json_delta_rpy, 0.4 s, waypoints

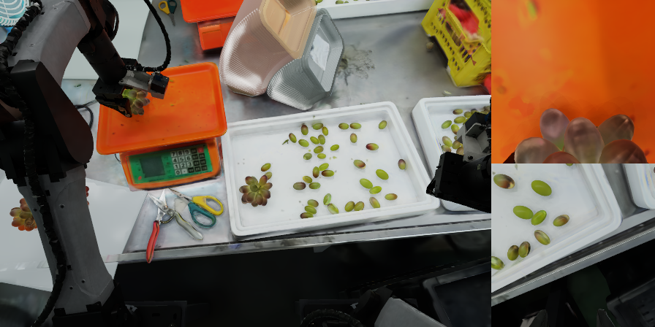R 207 -352 191, 15 -5 -99, -35 -94 -1, 34. L 472 260 135, -2 -2 -100, -98 18 2, 67. Camera 50 -29 654, 43 3 -90, -1 -100 -4

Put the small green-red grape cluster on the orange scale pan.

{"right": {"position": {"x": -0.8, "y": 0.9, "z": -0.3}, "rotation": {"roll": -0.2, "pitch": 0.1, "yaw": 0.2}, "grip": 0.36}, "left": {"position": {"x": 0.6, "y": -0.2, "z": 0.2}, "rotation": {"roll": 0.2, "pitch": -0.3, "yaw": 0.0}, "grip": 0.99}}
